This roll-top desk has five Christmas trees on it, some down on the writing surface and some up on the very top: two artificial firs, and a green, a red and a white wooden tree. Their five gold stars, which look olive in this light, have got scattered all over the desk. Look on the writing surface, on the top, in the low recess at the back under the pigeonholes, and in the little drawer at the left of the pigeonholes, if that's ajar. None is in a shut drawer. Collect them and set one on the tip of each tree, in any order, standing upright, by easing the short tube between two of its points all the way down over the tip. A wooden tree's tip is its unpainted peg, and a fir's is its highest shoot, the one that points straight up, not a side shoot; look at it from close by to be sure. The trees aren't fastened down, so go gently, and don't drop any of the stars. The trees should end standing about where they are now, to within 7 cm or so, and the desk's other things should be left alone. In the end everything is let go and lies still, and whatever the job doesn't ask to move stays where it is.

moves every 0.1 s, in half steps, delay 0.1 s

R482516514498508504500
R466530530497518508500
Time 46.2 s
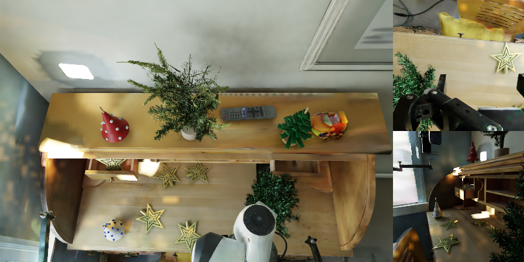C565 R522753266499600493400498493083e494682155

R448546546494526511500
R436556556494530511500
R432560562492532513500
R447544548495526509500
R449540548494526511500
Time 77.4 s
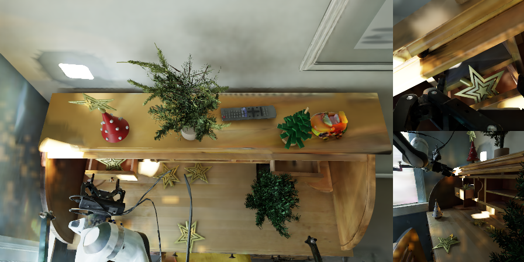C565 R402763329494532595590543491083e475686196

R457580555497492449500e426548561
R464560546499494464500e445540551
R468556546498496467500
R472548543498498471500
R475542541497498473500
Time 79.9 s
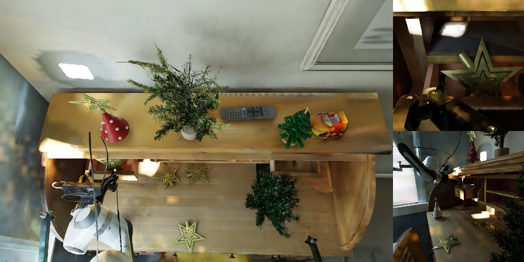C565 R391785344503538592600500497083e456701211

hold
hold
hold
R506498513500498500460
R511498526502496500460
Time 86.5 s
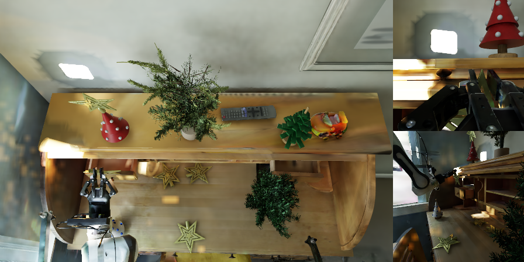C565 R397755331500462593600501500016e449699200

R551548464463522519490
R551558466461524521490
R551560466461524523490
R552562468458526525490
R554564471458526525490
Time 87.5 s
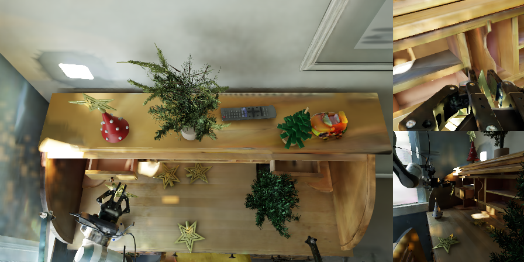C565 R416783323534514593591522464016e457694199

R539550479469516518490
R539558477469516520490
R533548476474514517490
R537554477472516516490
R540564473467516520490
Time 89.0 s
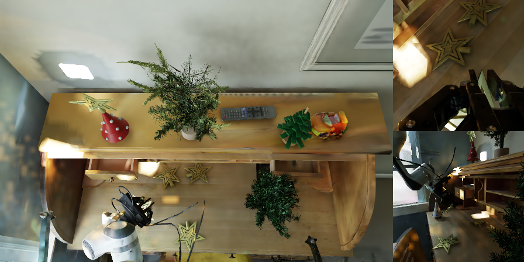C565 R437820314542573555561522424016e464694208

R540572471458520527490
R538570471460518527490
R536566468460518527490
R536564468460518529490
R532564468462516527490
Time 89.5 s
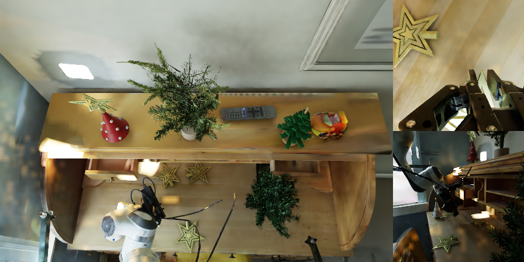C565 R445832310533590529546511412016e468696215

R528564471464514526490
R515548478476508517490
R504546482482506514490
R496542485487502510490
R494542487487502508490
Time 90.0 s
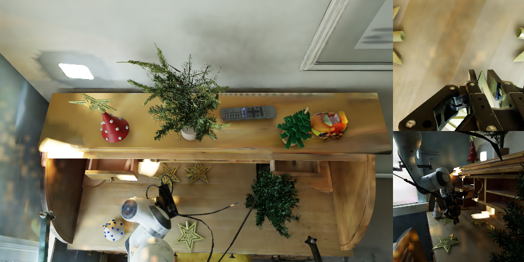C565 R451842306525596513538503407016e472699220

R493532491489500507490
R492528497493500505490
R492524501496498503490
R490524501496498503490
R490524499
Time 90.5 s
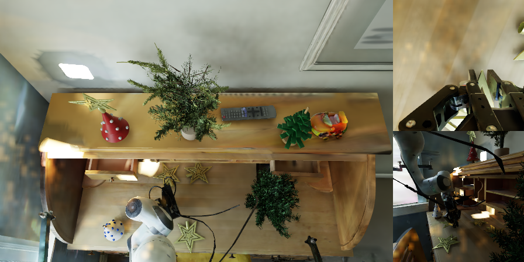C565 R451847305523597510537501407016e471701223

R492522499
R492522499
R492520501
R492516501
R492510501
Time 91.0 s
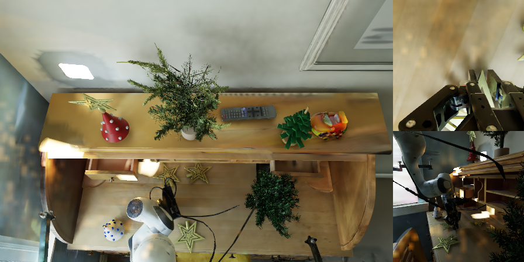C565 R451850305523597510537501407016e471703225

R492506501
R492504501
R492504499
R492504499
R494504499
R496502499
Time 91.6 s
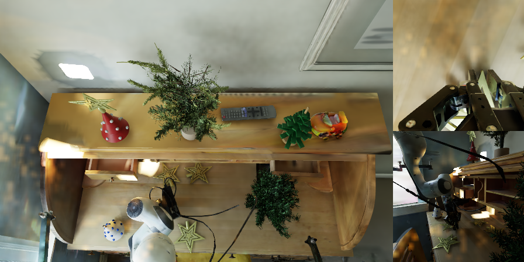C565 R450851305522597509537501407016e471704226

hold
hold
hold
hold
R502498496
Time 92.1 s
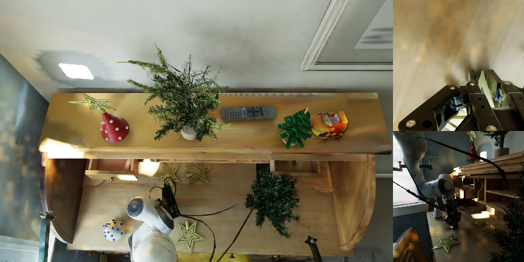C565 R450851305522597509538500407016e471704226

hold
hold
hold
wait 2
R500498500500500500520
R500496500500500500520
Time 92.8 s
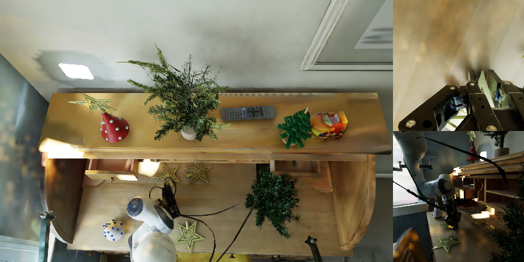C565 R450851305522597508537500407016e471704226

R500484500500500500520
R498474498500500500511
R485460494500500498500
R471448490501502496500
R446452483501502494540
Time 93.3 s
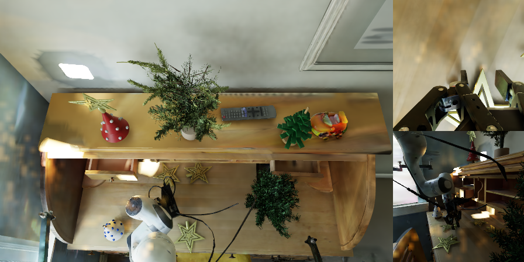C565 R448848306523597508538499407036e471703225

R430460477503502492540
R427474474505504493540
R437484472505504495535
R455490476505504495525
R470492482505504495516
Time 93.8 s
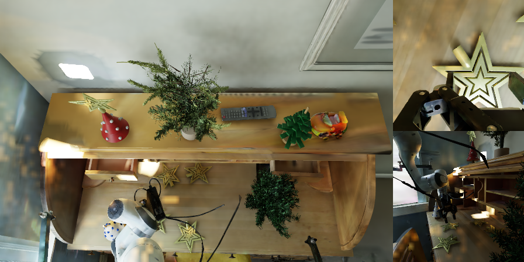C565 R435843301525596508539498408075e467701221

R479494487504504497507
R485494490504504497500
R487494492506502497500
R487494492506502497500
R487492492506502497500
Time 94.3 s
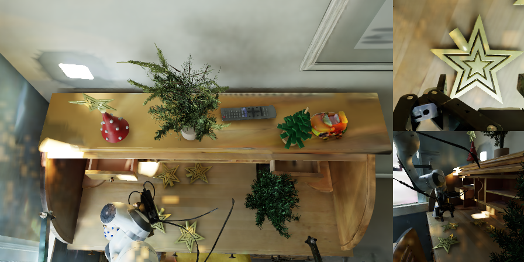C565 R431842298526596508539498408083e466701220

R487492492507502495500
R493492495505502495500
R498492498504502497500
R502492502506502497500
R504494502506504497500
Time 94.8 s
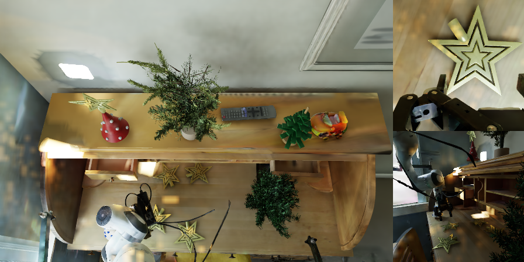C565 R429842297526596509539498408083e465701219

R506494503506504497500
R506494503506502497500
R504494502
R502496500
R502498498
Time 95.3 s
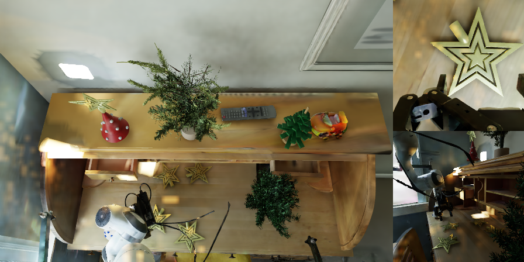C565 R429842298527596511538499407083e465701219

R504498497
R506500497
R506500497
R504500497
hold
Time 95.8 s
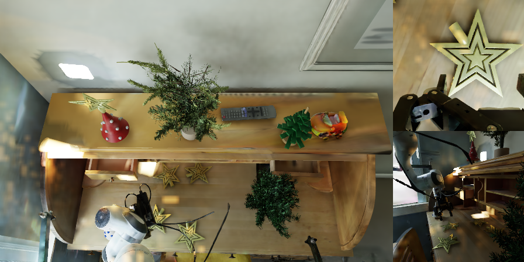C565 R430841297528595511538500407083e465701219

hold
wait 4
R501520504500502502500
R505536505500504502500
R505536505
R505546507
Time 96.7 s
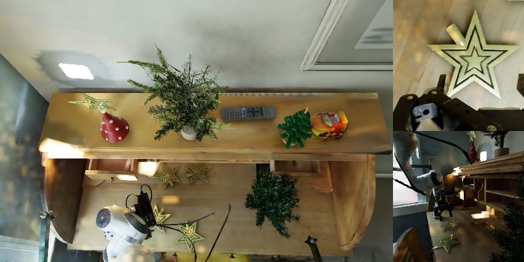C565 R431843297528595511537499407083e464701219

R501550508500504500500
R501550510
R499546510
R496540514
R494536515
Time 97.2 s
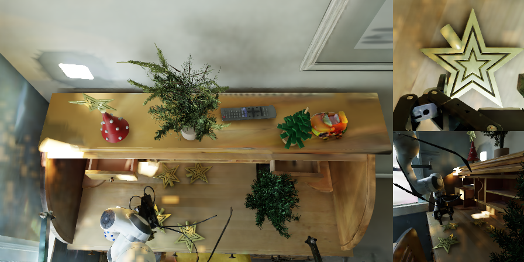C565 R433849296528595510536499407083e463703221

R494530515
R492528515
R492530517
R490528517
R490528517
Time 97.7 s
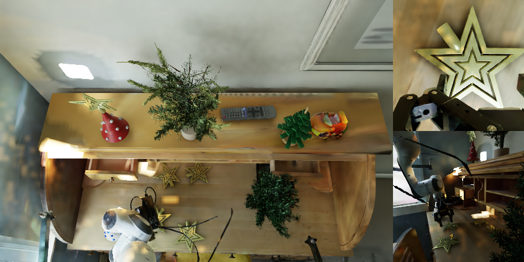C565 R433851296528595510536499407083e463705222

R490524517
R492522517
R492518517
R492518517
R490516517
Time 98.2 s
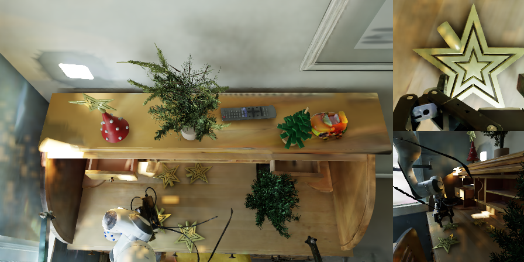C565 R433852296528595510536499407083e462706223

R490516515
R492516513
R495512509
R497508506
hold
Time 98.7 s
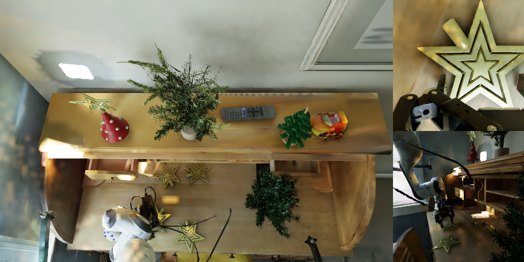C565 R432854298528595510535500406083e461707224

hold
R500500500
hold
hold
hold
R502500496
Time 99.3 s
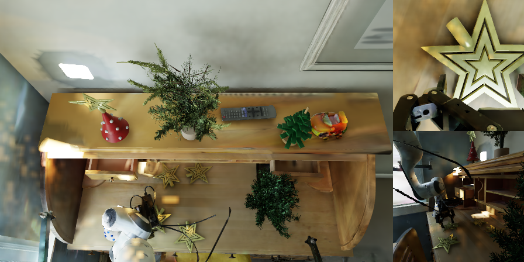C565 R431854299528595511535500406083e461708225

R502500496
R504494497
R504488497
R505488495
R505490495
R504490497
R504492497
R504492497500500500460
R504492497500500500460
R505478493500500500460
R506466489498502500460
R504432488502506502460
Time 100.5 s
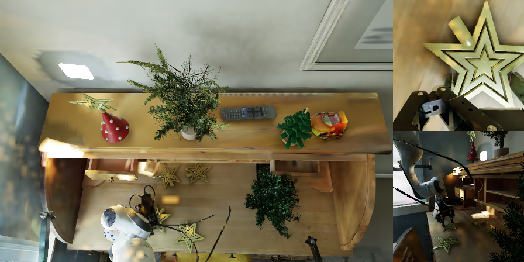C565 R431853299528595511535501406069e462706223

R503398490503512506460
R503362490507522511460
R504338486510530515490
R506326483512536520490
R507324477513540522490
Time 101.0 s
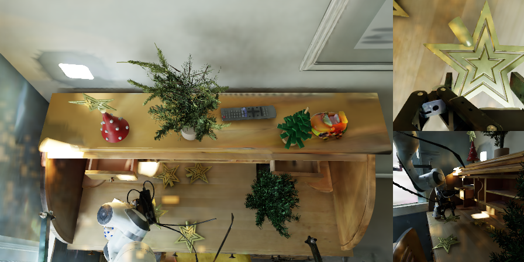C565 R429834304523596516524510403069e467699216

R509324475513542524490
R510328473513542524490
R511330475513542526490
R511334475513542526490
R511336477513542524490
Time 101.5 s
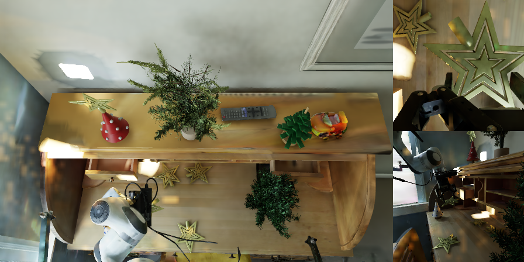C565 R428803306513596523497523403069e477687202

R511338477513542524490
R509340477513542524490
R507340481513542526490
R502340482513542526490
R500338486513542526490
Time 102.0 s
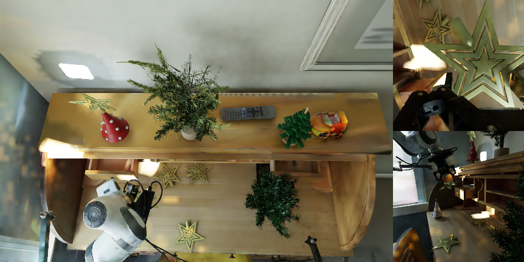C565 R428774307506594532468533411069e487682190

R498338488513540526490
R496340487513540526490
R496342487511540526490
R495342489511540526490
R493342491511538526490
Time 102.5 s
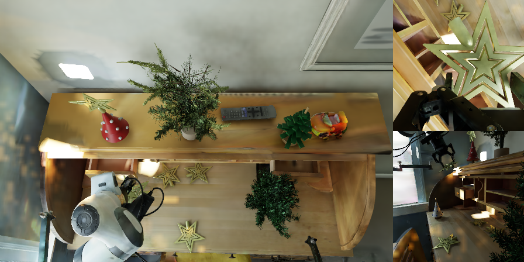C565 R428744310501590543441535427069e492680181

R491342493511538526490
R489344493511536528490e499498476
R489344494511536528490e494500483
R490346497510536530490
R490346499508534531490
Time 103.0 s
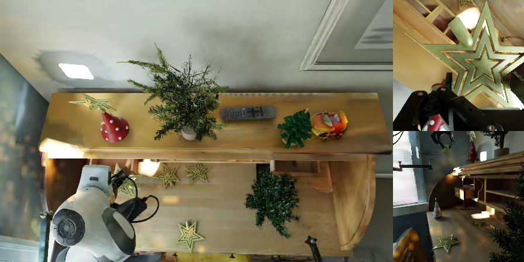C565 R426715311497585553420530448069e494680178

R490346499508532533490
R488346500508532535490
R486346502508530535490
R481348506507528537490
R480350512507526537490
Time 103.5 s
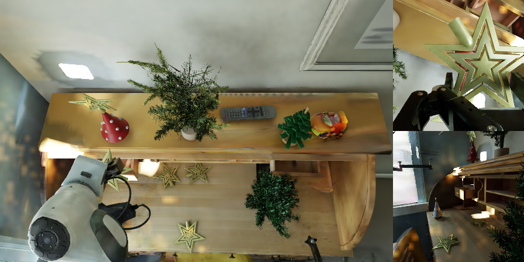C565 R426685313491578562406515468069e492680178

R482354516507526539490
R489360523509526539490
R494364529511526540490
R503372537513526538490
R511378542513524536490
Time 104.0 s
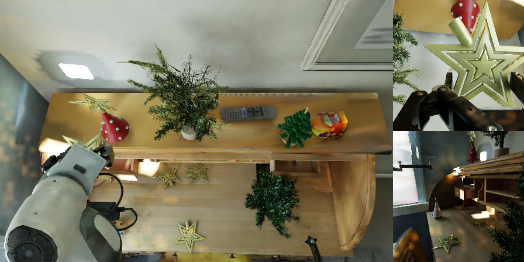C565 R426658317485567572401493486069e489681184

R524386549518526535490
R533392559520526535490
R546398568524528533490
R555404576526528532490
R559418576527526528490
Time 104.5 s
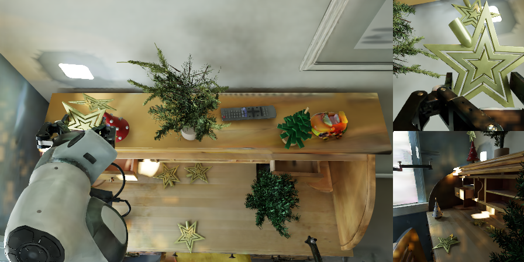C565 R433639327485554583404472502069e487682191

R559432572525524523490
R556444566522522519490
R557450562522520517490
R559452562522520517490
R564454565524520517490
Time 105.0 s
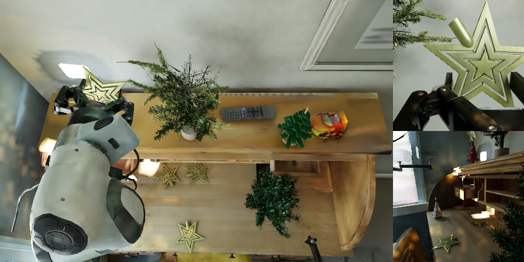C565 R444630339492539592410458510069e486684197

R566456565524520517490
R563458561522518515490
R554462553519516512490
R545466544517514510490
R532470532513510508490
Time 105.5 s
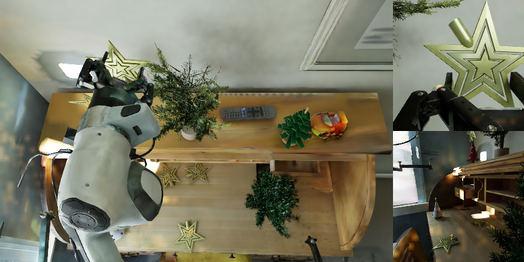C565 R455624350500527596416448515069e486686203

R525474527511508507490
R523476523509508505490
R522476519509508505490
R520478519508506503490
R520480517508506503490
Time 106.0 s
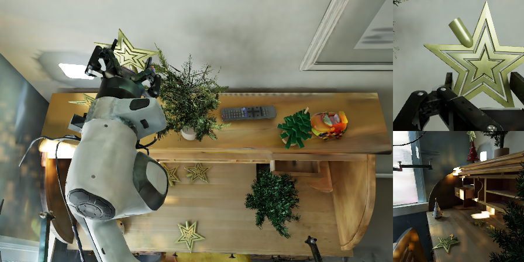C565 R459622354504523597419444516069e485688207

R520480517508504503490
R520482517508504503490
R518484514506504503490
R513486510504504502490
R509486505
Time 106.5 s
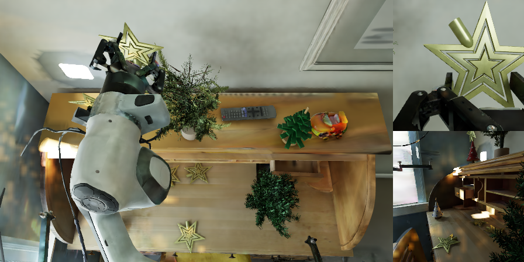C565 R462620357506520598420442516069e485689210

R506488501
R506490501
R508492499
R508494499
R508498499
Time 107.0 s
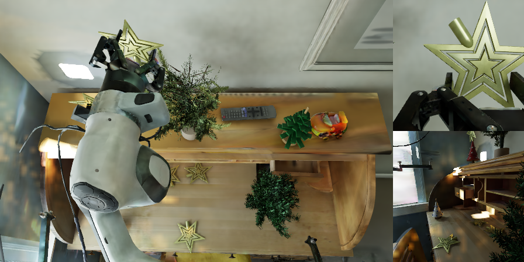C565 R462619357506519598421441516069e484690212

R506500499
hold
hold
hold
hold
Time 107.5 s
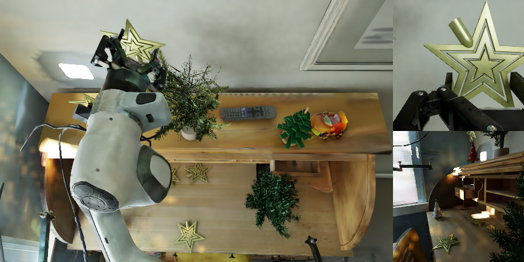C565 R463619357507519598421441517069e485690212

R519504507500492498490
R543506512499486496490
R566510519499478496490
R580512522499474494490
R568510519499476494490
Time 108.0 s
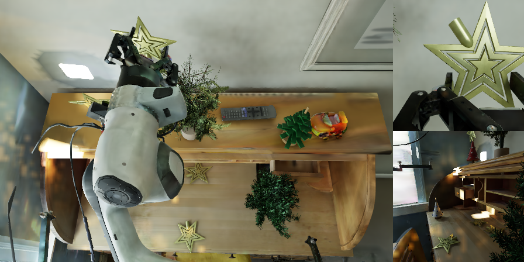C565 R471620360501520598419442513069e487690213

R555510513499478494490
R539510509501478496490
R529510510501480496490
R523508509502484498490
R519510509502486498490
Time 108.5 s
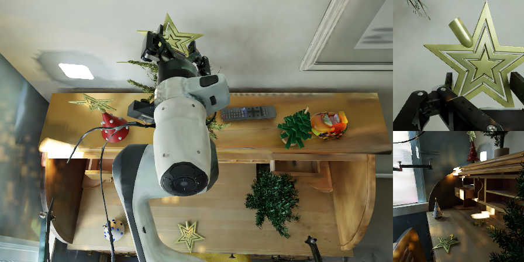C565 R483622363491522597417444505069e492691214

R511512506502488498490
R508512503502490498490
R508512503502490498490
R504510501502492498490
R500512498502494500490
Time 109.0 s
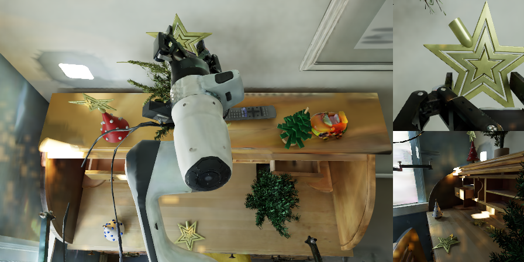C565 R486624364487523597416445502069e494691214

R498516498
R495516495
R493512491
R494506487
R494502485
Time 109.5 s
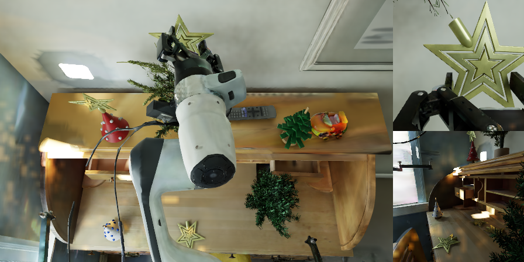C565 R486626366487522597417445501069e494690214

R494502485
R496502485
R495508489
R497518496
R499524504
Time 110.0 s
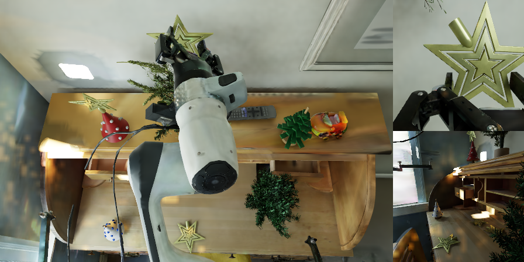C565 R486623363485520597417445499069e494689211

R501522510
R501516510
R501506506
hold
R500494500
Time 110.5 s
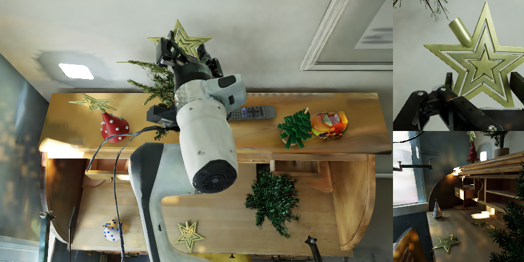C565 R486627364485522596417445500069e494688210

R500494500
R500494500
R500494500
R500496502
R500496502
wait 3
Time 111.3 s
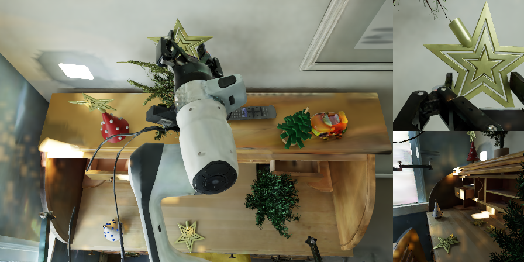C565 R486626363485521597417445499069e494688210

R499502504
R499502504
R499502504
hold
hold
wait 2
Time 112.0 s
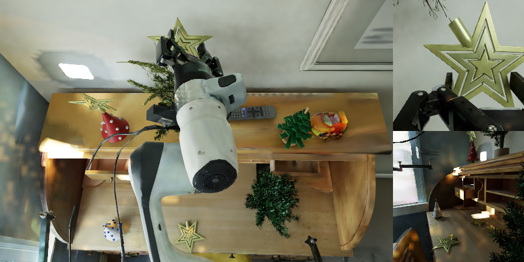C565 R486626364485521597417445499069e494689211

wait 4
R502504502
R501506504
R503508506
R503510508
R503506506
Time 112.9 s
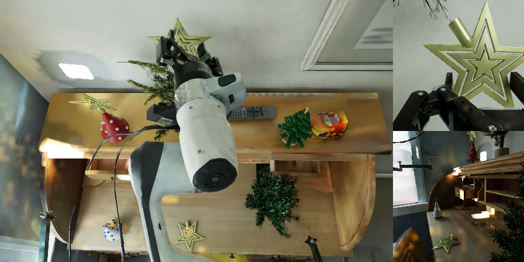C565 R486627364485522596417445500069e494689211

R503504504
R504500502
R504498501
R504498501
R504498501
R504498501
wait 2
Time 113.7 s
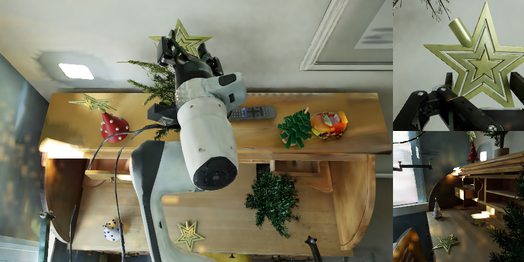C565 R486627365485522596417445500069e495689211

hold
R500504500
R500510500
R500518502
R500524500
R498524498
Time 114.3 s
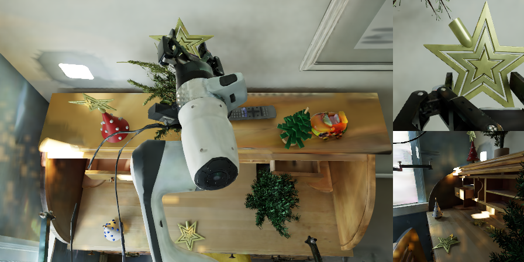C565 R486628366485521597417444499069e495689211

R499524494
R497526490
R496526487
R495526489494498497490
R495526489494498497490
